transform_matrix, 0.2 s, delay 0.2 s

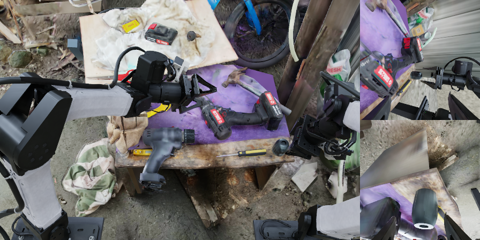R 265 -323 58, 23 24 -94, -91 39 -12, 61. L 354 -65 159, 22 -91 -36, -13 -39 91, 74. Camera -117 -1 730, 56 1 -83, 2 -100 0
right matrix: -0.336 -0.914 0.228 0.265 -0.890 0.388 0.242 -0.323 -0.309 -0.122 -0.943 0.058; gripper: 0.061
left matrix: 0.967 -0.127 0.219 0.354 0.155 -0.388 -0.908 -0.065 0.201 0.913 -0.356 0.159; gripper: 0.074

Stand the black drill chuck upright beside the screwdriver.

right matrix: -0.330 -0.882 0.337 0.259 -0.888 0.411 0.206 -0.334 -0.320 -0.231 -0.919 0.094; gripper: 0.062
left matrix: 0.967 -0.127 0.220 0.354 0.156 -0.388 -0.908 -0.065 0.201 0.913 -0.356 0.159
